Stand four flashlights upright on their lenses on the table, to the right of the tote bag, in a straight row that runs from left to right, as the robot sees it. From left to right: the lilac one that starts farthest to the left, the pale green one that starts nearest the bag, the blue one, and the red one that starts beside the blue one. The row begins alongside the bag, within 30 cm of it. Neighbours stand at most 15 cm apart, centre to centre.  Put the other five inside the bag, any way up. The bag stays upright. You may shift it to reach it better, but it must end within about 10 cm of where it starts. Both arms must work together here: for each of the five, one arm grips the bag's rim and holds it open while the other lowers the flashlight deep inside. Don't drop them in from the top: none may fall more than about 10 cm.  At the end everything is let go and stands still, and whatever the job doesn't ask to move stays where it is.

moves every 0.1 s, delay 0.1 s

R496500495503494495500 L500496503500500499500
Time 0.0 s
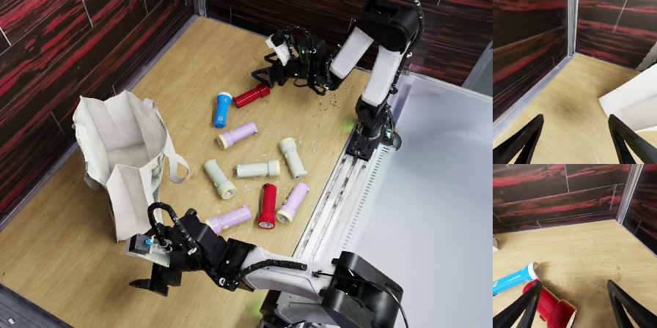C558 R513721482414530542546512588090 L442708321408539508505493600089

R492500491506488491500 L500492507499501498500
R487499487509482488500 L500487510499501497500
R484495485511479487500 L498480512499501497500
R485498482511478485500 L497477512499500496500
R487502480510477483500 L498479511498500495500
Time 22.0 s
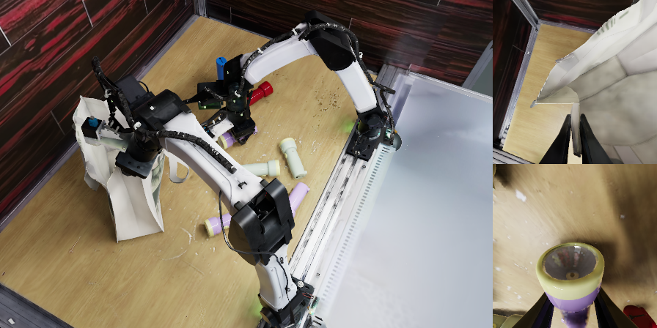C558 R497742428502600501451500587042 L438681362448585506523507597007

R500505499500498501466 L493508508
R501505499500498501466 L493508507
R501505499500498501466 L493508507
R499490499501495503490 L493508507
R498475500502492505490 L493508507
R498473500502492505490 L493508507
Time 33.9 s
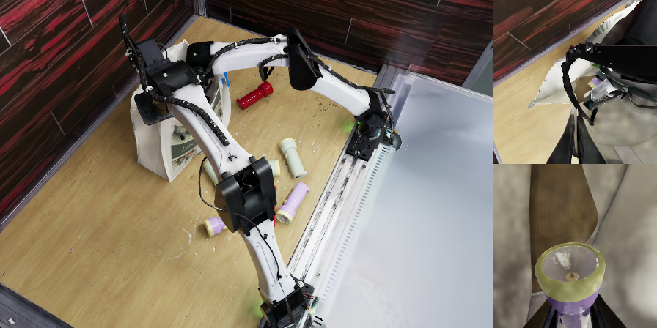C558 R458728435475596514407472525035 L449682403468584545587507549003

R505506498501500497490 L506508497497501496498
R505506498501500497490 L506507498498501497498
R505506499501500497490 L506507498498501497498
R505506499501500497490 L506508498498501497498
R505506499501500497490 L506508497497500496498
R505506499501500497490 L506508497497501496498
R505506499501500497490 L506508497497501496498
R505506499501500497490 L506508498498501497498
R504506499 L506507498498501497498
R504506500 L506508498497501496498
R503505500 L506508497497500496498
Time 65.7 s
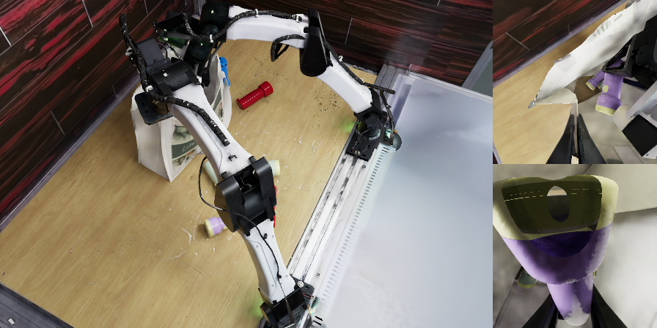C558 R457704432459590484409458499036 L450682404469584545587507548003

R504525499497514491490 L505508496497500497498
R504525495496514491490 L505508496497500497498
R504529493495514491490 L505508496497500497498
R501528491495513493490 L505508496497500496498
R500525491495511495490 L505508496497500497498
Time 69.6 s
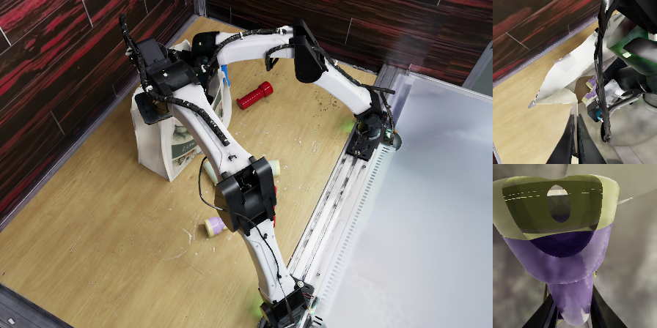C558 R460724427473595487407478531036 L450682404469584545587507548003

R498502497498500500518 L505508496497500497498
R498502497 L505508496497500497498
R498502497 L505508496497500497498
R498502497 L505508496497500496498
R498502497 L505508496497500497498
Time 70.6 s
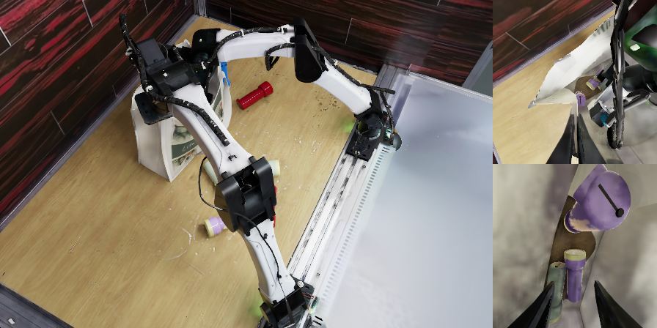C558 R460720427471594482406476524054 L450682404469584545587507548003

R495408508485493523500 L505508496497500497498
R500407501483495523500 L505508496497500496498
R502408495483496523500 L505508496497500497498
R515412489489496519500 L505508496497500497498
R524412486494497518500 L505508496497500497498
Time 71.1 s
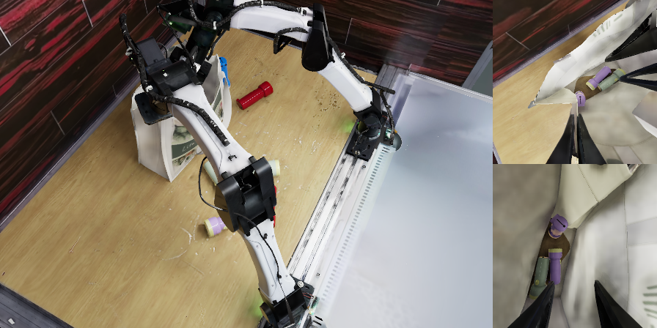C558 R458693431452581467413458525054 L450682404469584545587507548003

R521431489496498513500 L505508496497500496498
R528447486500499508500 L505508496497500497498
R533465483502499502500 L505508496497500497498
R539475479505499497500 L505508496497500497498
R532478483505499498500 L505508496497500497498
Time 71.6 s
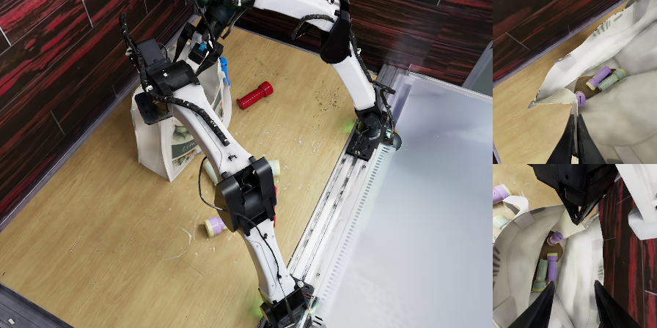C558 R466674427443574465418449524054 L450682404469584545587507548003

R534483484506499497500 L505508496497500496498
R537490484507500496500 L505508496497500497498
R542495479508499494500 L505508496497500497498
R534493483507500496500 L505508496497500497498
R531496483507500496507 L505508496497500497498
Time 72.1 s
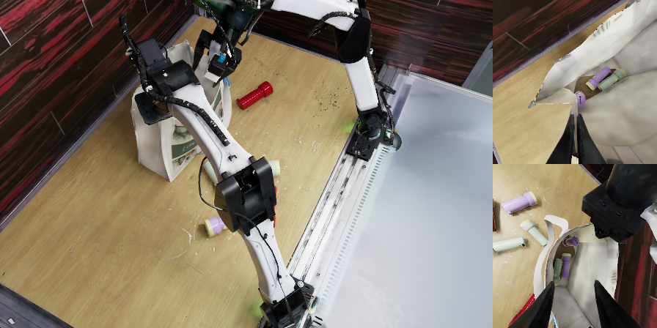C558 R478672417451581468413454517054 L450682404469584545587507548003

R531503485507501494507 L505508496497500496498
R536510482508501492500 L505508496497500496498
R529505486507501494500 L505508496497500497498
R528506486506502495500 L505508497497500497498
R527509487506504495500 L505508497497500497498
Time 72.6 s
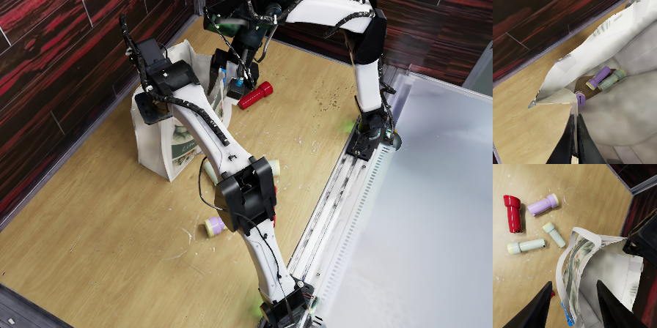C558 R489677407461588473408462510061 L450682404469584545587507548003

R531515484507505494500 L505508496497500497498
R522508488505504497500 L505508496497500497498
R519508487504505498505 L505508496497500497498
R517511488504506499505 L505508496497500497498
R520517485505507498500 L505508496497500497498
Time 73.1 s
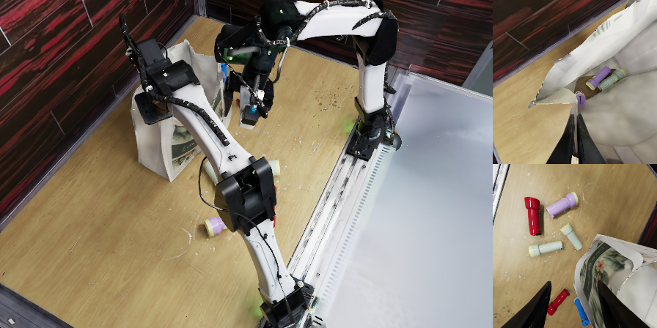C558 R499686399471594481404472509064 L450682404469584545587507548003

R515511487504505499500 L505508496497500497498
R513511486504505500500 L505508496497500497498
R512513487504506500500 L505508496497500497498
R515521485504507498500 L505508496497500496498
R512514487503505499500 L505508496497500497498
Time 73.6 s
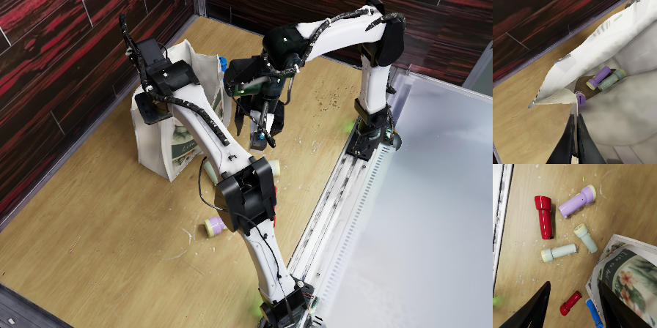C558 R507696392479597489403480511065 L450682404469584545587507548003

R510515486503505499500 L505508496497500497498
R509518485503504498500 L505508496497500497498
R512527482504504495500 L505508496497500497498
R509523485504503495500 L505508496497500497498
R508528485504503493500 L505508496497500497498
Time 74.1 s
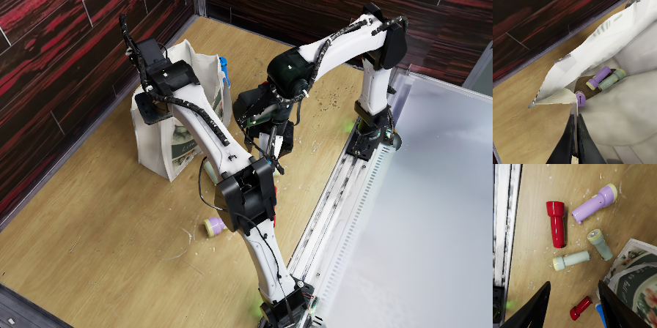C558 R513705384484599493402485512065 L450682404469584545587507548003

R507529485504502493500 L505508496497500497498
R509531485504501492500 L505508496497500496498
R509529485504501493500 L505508496497500496498
R507524489503501494500 L505508496497500497498
R505520493502502495500 L505507497497500497498
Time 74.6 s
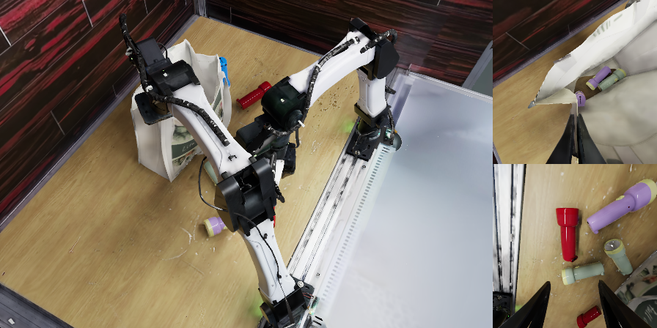C558 R517716378494600498401494512065 L450682404469584545587507548003

R503517496501501496500 L505507497497500497498
R503516496501501497500 L505508496497500497498
R504514496500501497500 L504507497498500497498
R504512496500500497500 L505507497497500497498
R503511496500500497500 L505508496497500497498
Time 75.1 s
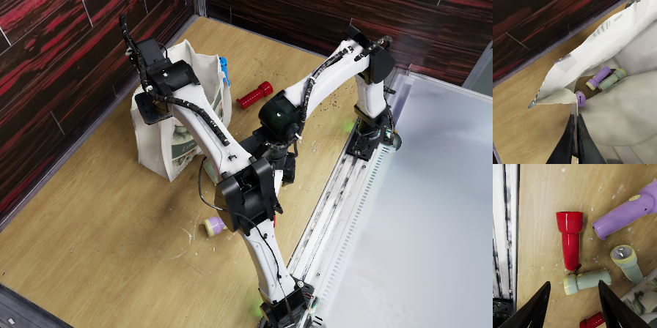C558 R517722376496600500401497514065 L450682404469584545587507548003

R503511496501500497500 L505508496497500497498
R504512496501500496500 L505508496497500497498
R504509497501500497500 L505508496497500497498
R503506499 L505508496497500497498
R502503500 L505508496497500497498
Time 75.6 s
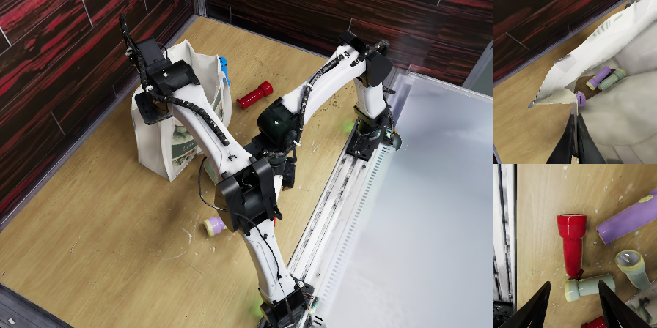C558 R517725375498600501401498514065 L450682404469584545587507548003

R503502500 L505508496497500497498
R503503500 L505508496497500497498
R503503500 L505508496497500496498
R503503500 L505508496497500497498
R503502500 L505508496497500497498
R503503501 L505508496497500497498
R503503501 L505508496497500496498
R503503501 L505508496497500497498
R503502500 L505508496497500497498
R503502500 L505508496497500497498
R503502500 L505508496497500497498
R503501501 L505508496497500497498
R503501501 L505508496497500497498
R502501501 L505508496497500496498
R502501501 L505508496497500497498
R502501501 L505508496497500497498
R502501501 L505508496497500497498
R502501501 L505508496497500497498
R502501501 L505508496497500497498
R502501501 L505508496497500497498
R502501501 L505508496497500497498
L505508496497500496498
L505508496497500497498
L505508496497500497498
L505508496497500497498
L505508496497500496498
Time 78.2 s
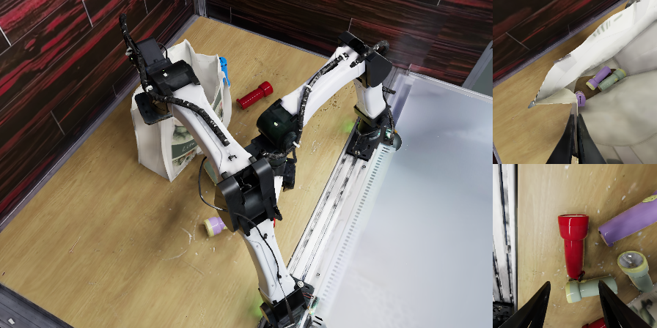C558 R518726375500600501401499514065 L450682404469584545587507548003

L505508496497500497498
L505508496497500497498
R500515500 L505508496497500497498
R500530501 L505508496497500497498
R499529500 L505508496497500497498
R494529496498501502500 L505508496497500497498
R489526492496501504500 L505508496497500497498
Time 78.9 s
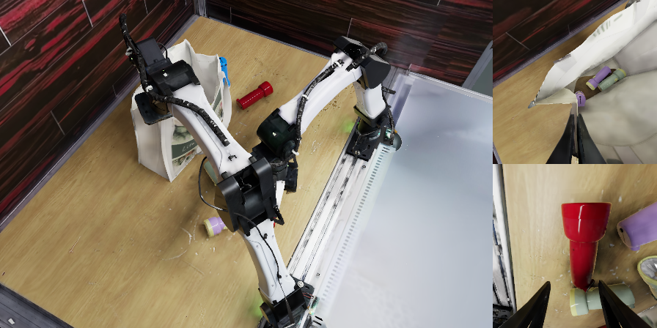C558 R521734377504600504401503514065 L450682404469584545587507548003

R489525493496500505500 L505508496497500497498
R490525494497500504500 L505508496497500497498
R490515494497500504460 L505508496497500497498
R489506493497501504460 L505508496497500497498
R493502495497501503460 L505508496497500497498
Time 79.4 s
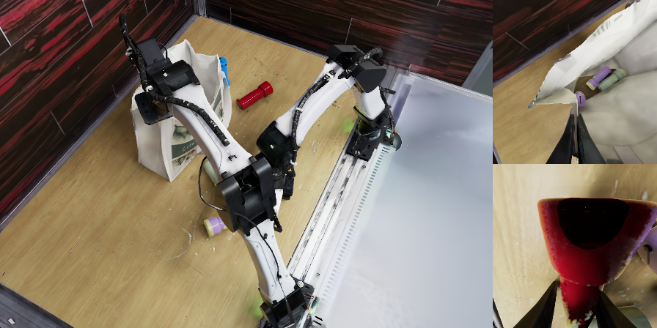C558 R520743376503600503401502514042 L450682404469584545587507548003

R494501496498500503465 L505508496497500497498
R494501496498500503466 L505508496497500497498
R494501496498500502466 L505508496497500497498
R496485497497499504490 L505508496497500497498
R498468498497497506490 L505508496497500497498
R501445502497493511490 L505508496497500497498
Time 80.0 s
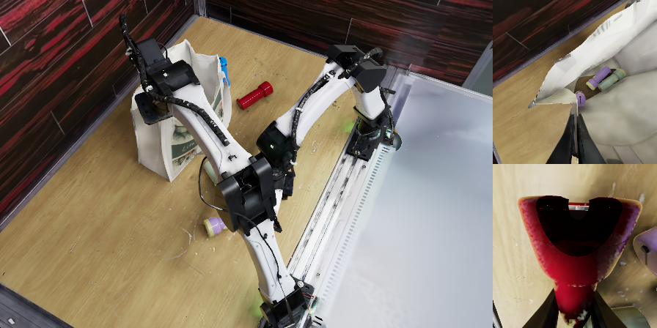C558 R520743376502600503401502514036 L450682404469584545587507548003

R504424506496490516490 L505508496497500497498
R499412515495488520490 L505508496497500497498
R495413524495488521490 L505508496497500497498
R487422534497489519490 L505508496497500497498
R480429540497490517490 L505508496497500497498
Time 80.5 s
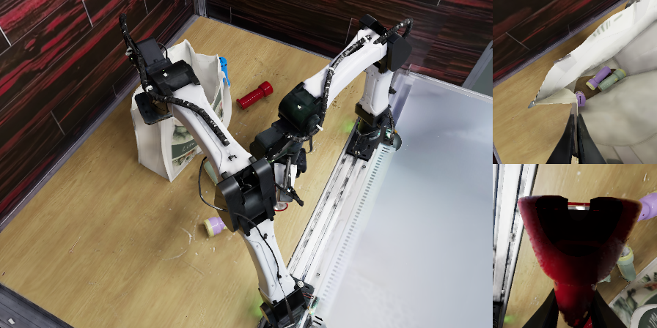C558 R522717379486599495401486503036 L450682404469584545587507548003

R471431544497492517490 L505508496497500497498
R465429543496491519490 L505508496497500497498
R463428542496491520490 L505508496497500497498
R464430541496490520490 L505508496497500497498
R464432542497489520490 L505508496497500497498
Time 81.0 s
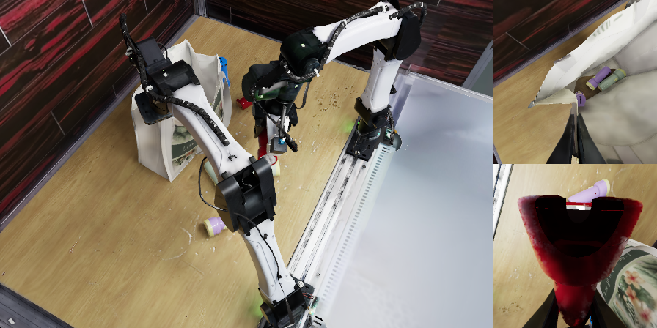C558 R511696397471595492404470498036 L450682404469584545587507548003

R464435542498489520490 L505508496497500497498
R462437543500489519490 L505508496497500497498
R460441542501489518490 L505508496497500497498
R461455536502490514490 L505508496497500497498
R465466531502491511490 L505508496497500497498
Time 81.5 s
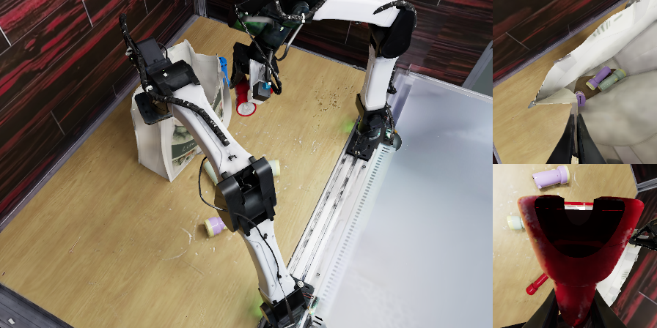C558 R496674416453587488413452493036 L450682404469584545587507548003

R470471527502492510490 L505508496497500496498
R478475519501493509490 L505508496497500497498
R474481517500494509490 L505508496497500497498
R468487515499494509490 L505508496497500497498
R459490517498495509490 L505508496497500497498
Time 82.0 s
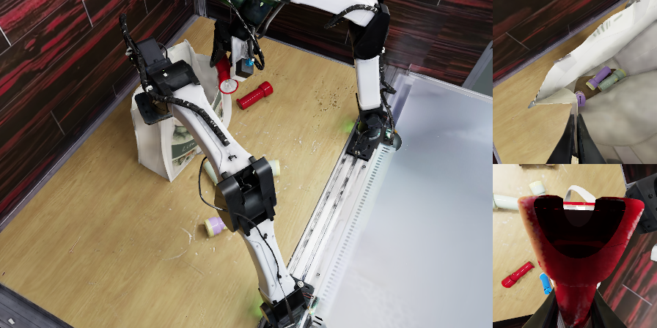C558 R485669426449585486416447486036 L450682404469584545587507548003

R467491515498496508490 L505508496497500497498
R469498509498497507490 L505508496497500497498
R471503502497497507490 L505508496497500497498
R465507500496497508490 L505508496497500497498
R466503501497498509490 L505508496497500497498
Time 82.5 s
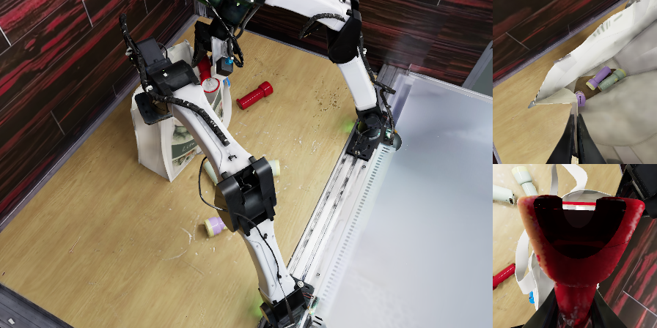C558 R474675430450585482416447485036 L450682404469584545587507548003

R465506502497499509490 L505508496497500497498
R465508501497500508490 L505508496497500497498
R466506501496501508490 L505508496497500497498
R467514501496503505490 L505508496497500497498
R469518501497505504490 L505508496497500497498
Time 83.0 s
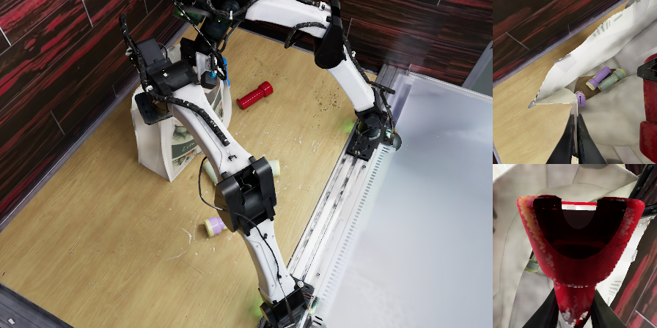C558 R465687429453586479415450486036 L450682404469584545587507548003

R475509501497505505490 L505508496497500497498
R479512503498508502490 L505508496497500497498
R483520506499510498490 L505508496497500497498
R485526507500511496490 L505508496497500497498
R489530507502514493490 L505508496497500497498
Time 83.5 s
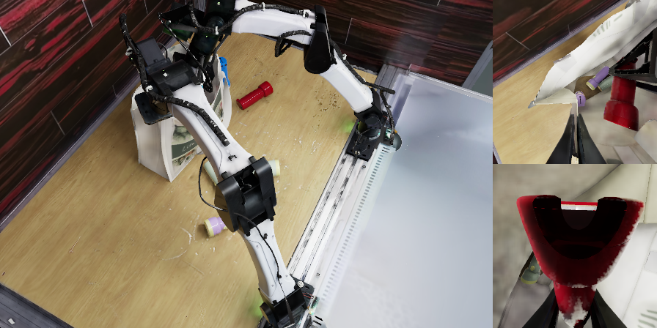C558 R460699430458588479410456493036 L450682404469584545587507548003

R494529507502516492490 L505508496497500497498
R496520506502514494490 L505508496497500497498
R498519504501515494490 L505508496497500497498
R499518503500515495490 L505508496497500497498
R500519501499515494490 L505508496497500497498
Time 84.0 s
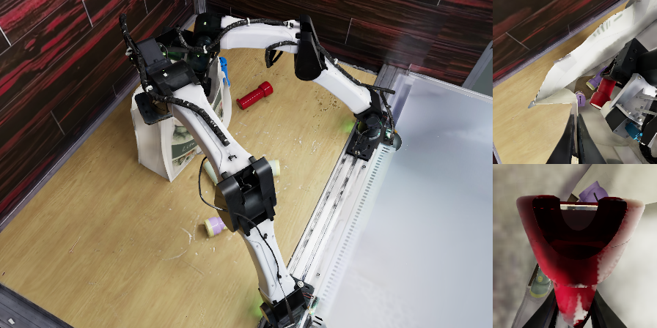C558 R460713431469594485405470507036 L450682404469584545587507548003

R499516501500513496490 L505508496497500497498
R496512499498512498490 L505508496497500497498
R496508498498511500490 L505508496497500497498
R493505496497510501490 L505508496497500497498
R492503496497508502490 L505508496497500497498
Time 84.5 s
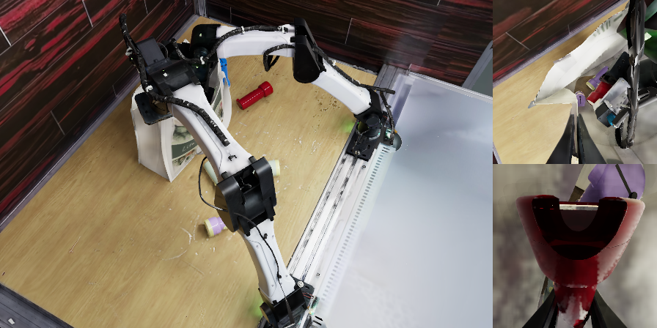C558 R463721429477596487404480520036 L450682404469584545587507548003

R490499496497507504490 L505508496497500497498
R490501495497507504490 L505508496497500497498
R489502494496508504490 L505508496497500497498
R489500493496508504490 L505508496497500496498
R489496493496506505490 L505508496497499496498
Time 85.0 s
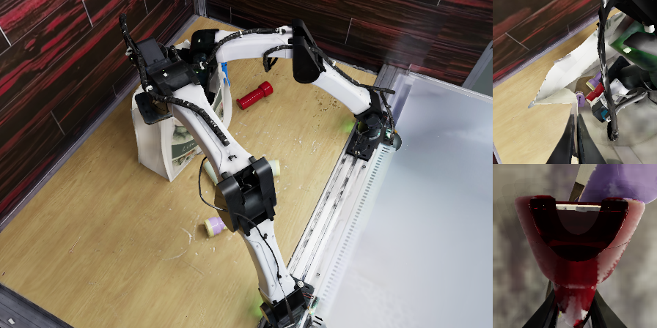C558 R463724429479597487405483526036 L450682404469584545588507547003

R489495493496505505490 L505508496497499497498
R489494493497504505490 L504508496497499497498
R489492492497503505490 L504508496497499497498
R489492492497502506490 L504508496497499496498
R489492492497502506490 L504508496497499497498
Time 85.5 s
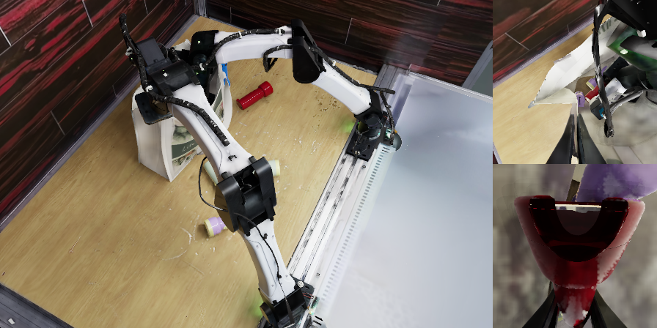C558 R463725429479597487406484530036 L450682404469584545588507547003

R489492492497502506490 L504508496497499497498
R489490492497501506490 L504507497498499497498
R489490492497501506490 L504508496497499497498
R489489492497501506490 L504508496497499496498
R489489492497501506490 L504508496497499496498
R489490492497501506490 L504508496497499497498
R489490492497501506490 L504507497498499497498
R489490492497501506490 L504507497498499497498
R489489492497501506490 L504508496497499497498
R489489492497501506490 L504508496497499496498
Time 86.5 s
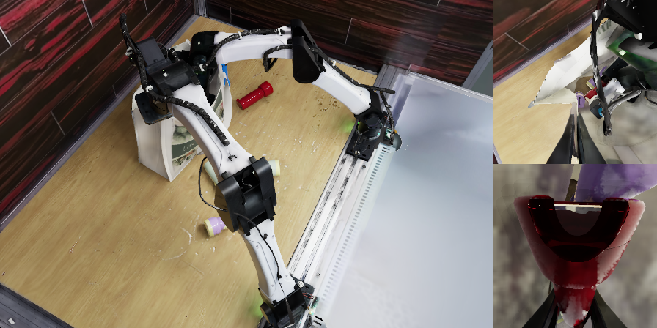C558 R463726429479597487406484531036 L450682404469584545588507547003

R489490493498500506490 L504508496497499496498
R490490493498500506490 L504508496497499497498
R490490493498500506490 L504507497498499497498
R490490493498500506490 L504507497498499497498
R490490494498500505490 L504508496497499497498
R490490494498500505490 L504508496497499496498
R490490494498500506490 L504508496497499496498
R490490494498500506490 L504508496497499497498
R490490494498500506490 L504507497498499497498
R490490494498500505519 L504507497498499497498
R490490494498500505519 L504508496497499497498
R490490494498500505518 L505508496497499497498
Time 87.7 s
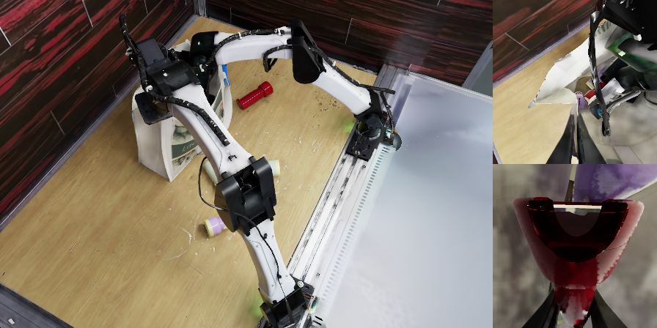C558 R463725428478597486407484532045 L450682404469584545588507547003

R493492499499500504500 L505508496497499497498
R494493504500500503500 L504508496497499497498
R495494505 L504508496497499497498
R497494505 L505508496497499497498
R500481508501495505500 L505508496497499497498
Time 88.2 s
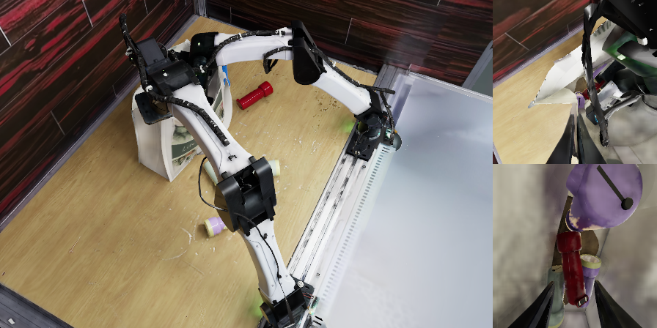C558 R461723425475595484407481531054 L450682404469584545588507547003

R502466511501490508500 L504508496497499497498
R500445513497488514500 L505508496497499496498
R497423517494489519500 L504508496497499497498
R497430516495492517500 L504508496497499497498
R496426512492496519500 L504508496497499497498
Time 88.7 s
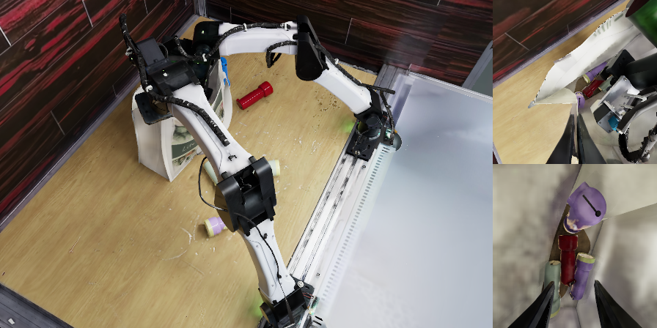C558 R459713427467592477407473524054 L450682404469584545588507547003

R498429508489498518500 L504508496497499497498
R503425507488501517500 L504508496497499497498
R506416508488504519500 L505508496497499497498
R522412505492509515500 L504508496497499497498
R521431502495507511500 L504508496497499497498
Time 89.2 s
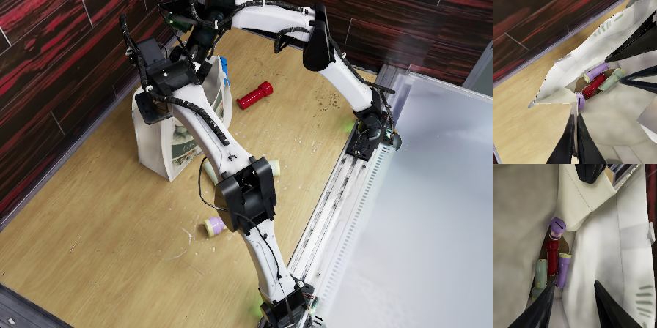C558 R458691430450580467414459530054 L450682404469584545588507547003

R529437499496509507500 L504508496497499497498
R534460495497512500500 L505508496497499497498
R541474491497515495500 L504508496497499497498
R545478488498517493500 L504508496497499496498
R532480493499514496500 L504508496497499497498
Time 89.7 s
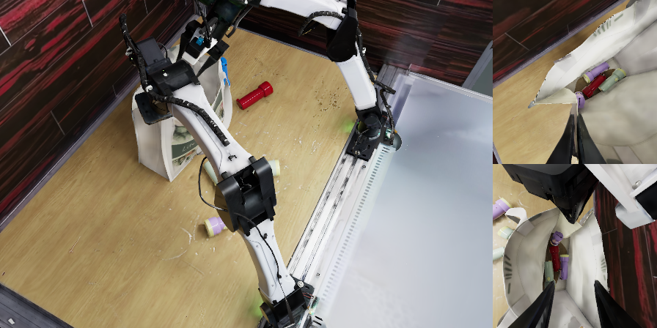C558 R469672427442575468420457542054 L450682404469584545588507547003

R530487495499516495500 L504508496497499497498
R533497494499519492500 L504508496497499497498
R535503493499519491500 L504508496497499497498
R537502489500520492507 L504508496497499497498
R537503490500522493507 L504508496497499497498
